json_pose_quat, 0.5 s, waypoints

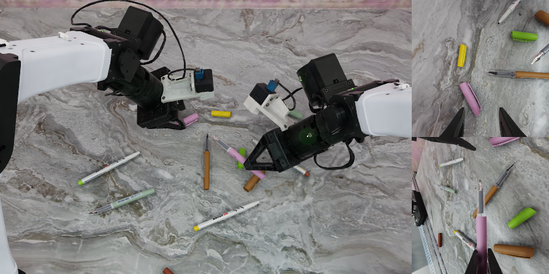R 259 -70 70, -4 73 -68, 56 -55 -62, 10. L 365 64 61, 12 -49 -86, -99 -7 -10, 39. Camera -111 0 724, 54 2 -84, 2 -100 -1
{"right": {"position": [0.259, -0.070, 0.070], "rotation": [0.386, -0.874, -0.277, -0.098], "gripper": 0.010}, "left": {"position": [0.365, 0.064, 0.061], "rotation": [0.139, 0.699, -0.666, 0.220], "gripper": 0.039}}

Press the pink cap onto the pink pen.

{"right": {"gripper": 0.000}, "left": {"position": [0.379, 0.080, 0.052], "rotation": [0.121, 0.854, -0.456, 0.217]}}
